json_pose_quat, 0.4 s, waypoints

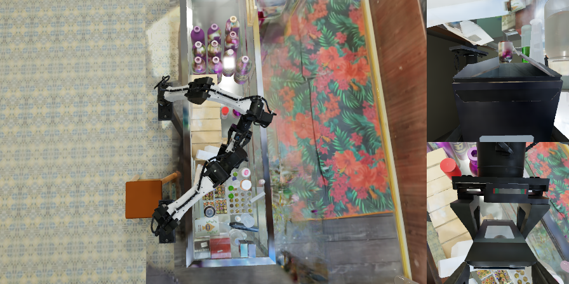R 329 7 238, 28 53 -80, 90 -43 3, 57. L 341 31 166, -40 -79 -46, 90 -45 -1, 59. Camera 231 -161 1454, 1 16 -99, 100 -4 0
{"right": {"position": [0.329, 0.007, 0.238], "rotation": [0.158, -0.800, -0.510, -0.274], "gripper": 0.057}, "left": {"position": [0.341, 0.031, 0.166], "rotation": [0.270, 0.726, 0.452, -0.442], "gripper": 0.059}}

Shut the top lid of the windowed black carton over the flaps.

{"right": {"position": [0.329, 0.008, 0.241], "rotation": [0.159, -0.799, -0.509, -0.278], "gripper": 0.049}, "left": {"position": [0.341, 0.032, 0.166], "gripper": 0.057}}
